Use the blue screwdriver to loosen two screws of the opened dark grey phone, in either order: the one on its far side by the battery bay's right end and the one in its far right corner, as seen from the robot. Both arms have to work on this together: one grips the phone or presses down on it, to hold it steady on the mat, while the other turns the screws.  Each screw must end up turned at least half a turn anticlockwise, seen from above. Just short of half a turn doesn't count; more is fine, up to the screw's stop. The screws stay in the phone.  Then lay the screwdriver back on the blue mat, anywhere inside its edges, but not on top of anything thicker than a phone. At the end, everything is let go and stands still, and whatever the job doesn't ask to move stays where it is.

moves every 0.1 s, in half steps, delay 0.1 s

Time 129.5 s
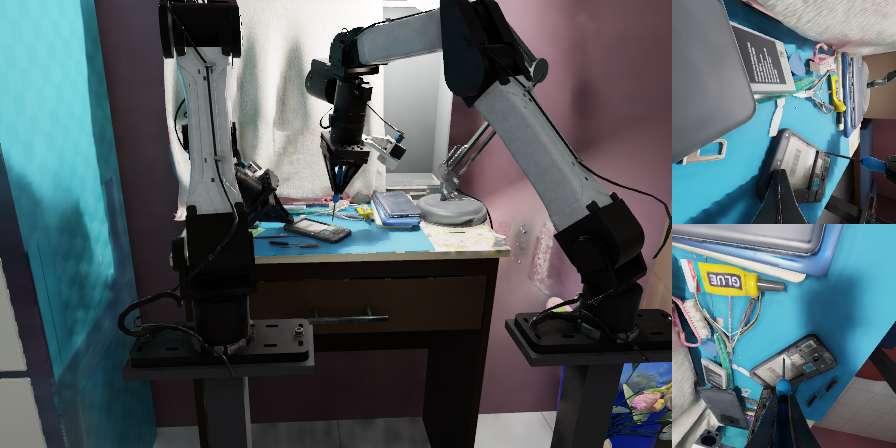C522 R499577483487599507526510404011 L477592486570563533569427494000

R504498502 L496506501
R504496502 L496506501
R503498500 L496506501
L496506501
L496506501
L496506501
L496506501
L496506501
L496506501
L496506501
L496506501
L496506501
L496506501
L496506501
R500500500 L496506501
R501502499 L496506501
R501504499 L496506501
R501506499497500500490 L496506501
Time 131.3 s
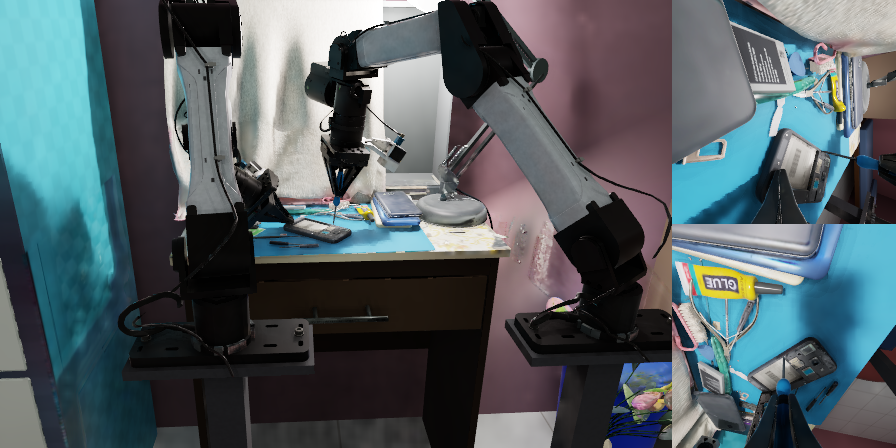C522 R499578483488599507526510404011 L477592486570563533569427494000

R501508499 L496506501
R500508497 L496506501
R500510497 L496506501
R500510497 L496506501
R500510497 L496506501
R500510497 L496506501
R500510497 L496506501
R500510497 L496506501
R500510497 L496506501
R500510497 L496506501
R500510497 L496506501
R500510497 L496506501
R500510497 L496506501
R500508497 L496506501
R500508497 L496506501
R500508497 L496506501
R500508497 L496506501
R501508499502474496490 L496506501
R501508499503448494490 L496506501
R501508499509410492490 L496506501
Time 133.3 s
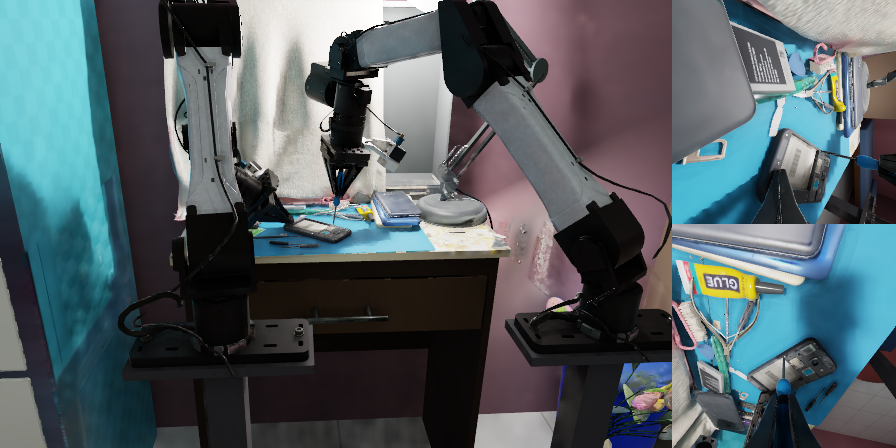C522 R499578483487599507530510405011 L477592486570563533569427494000

R501508499513380491490 L496506501
R501508499516362488490 L496506501
R503508497516352488490 L496506501
R503508497516346488490 L496506501
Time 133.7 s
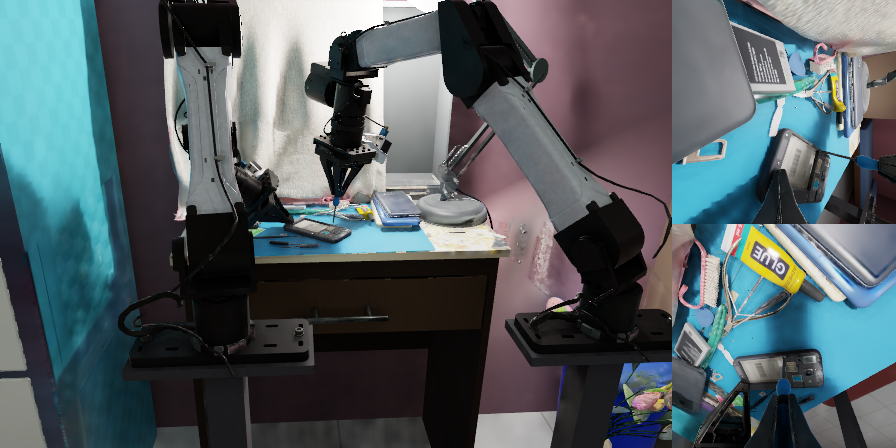C522 R499578483487599506573514433011 L477592486570563533569427494000

R503508497518342487490 L496506501
R503508497518342487490 L496506501
R504508499519342488490 L496506501
R504508499520342487490 L496506501
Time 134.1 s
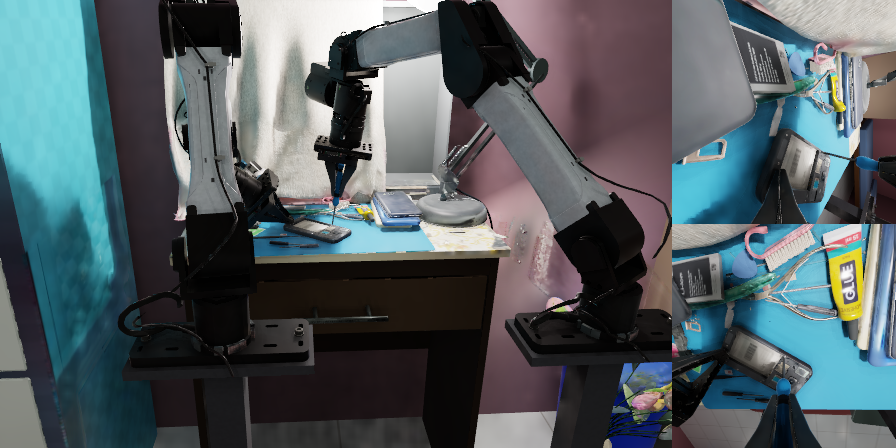C522 R498578483486599506599514500011 L477592486570563533569427494000

R504508499520340487490 L496506501
R504508499520340487490 L496506501
R506508500520340487490 L496506501
R506508500520342487490 L496506501
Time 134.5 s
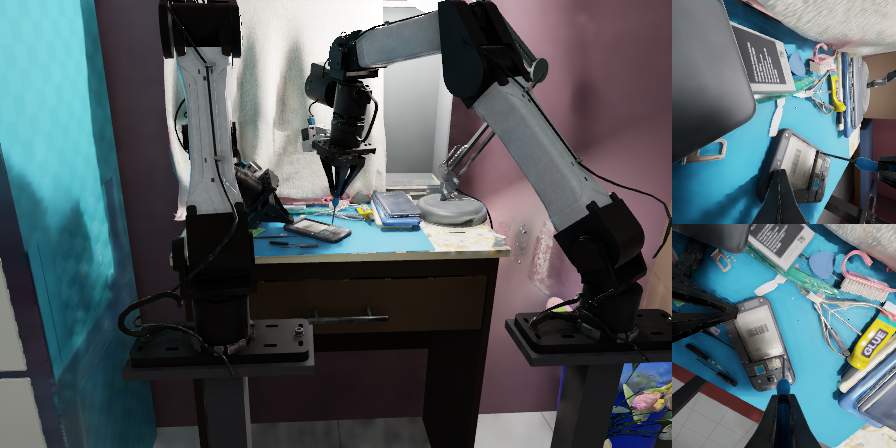C522 R498578483486599505573507568011 L477592486570563533569427494000

R504508502520342487490 L496506501
R504508502522342488490 L496506501
R506508503522340488490 L496506501
R504508504522340488490 L496506501
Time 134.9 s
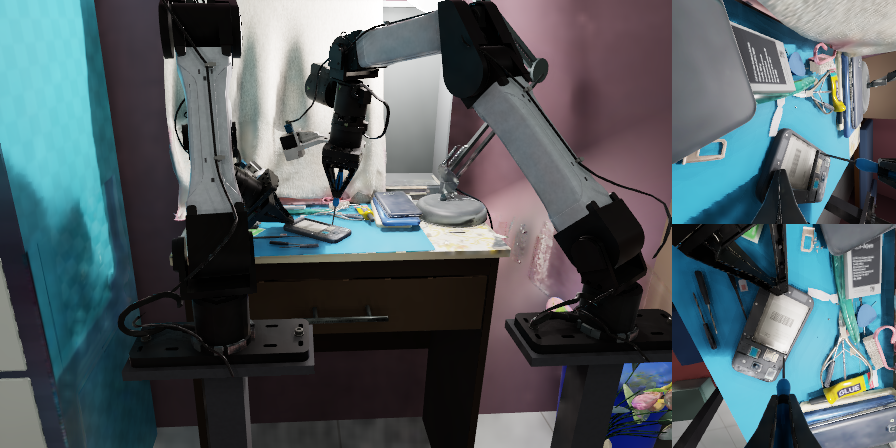C522 R499578483487599505508497600011 L477592486570563533569427494000

R504508504522340488490 L496506501
R503508503520354490490 L496506501
R501508504520368490490 L496506501
R501508504514408492490 L496506501
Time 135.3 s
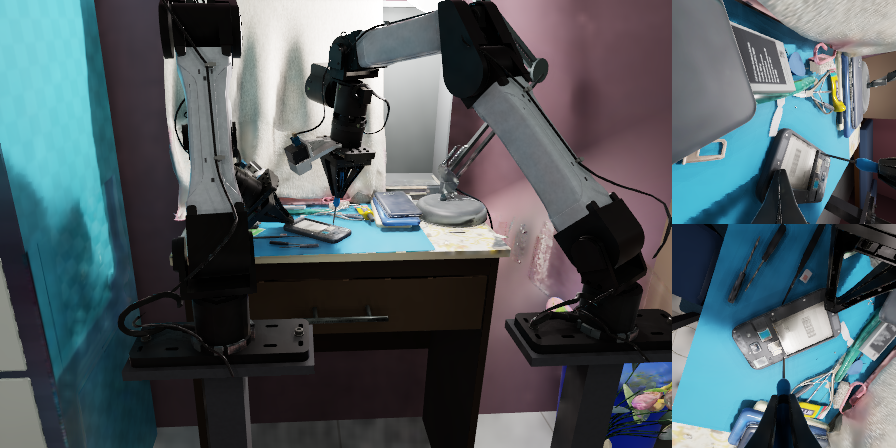C522 R499578483488599505440489579011 L477592486570563533569427494000

R501508504509442495490 L496506501
R503508506507468496490 L496506501
R503508506504482496490 L496506501
R503508506503490497490 L496506501
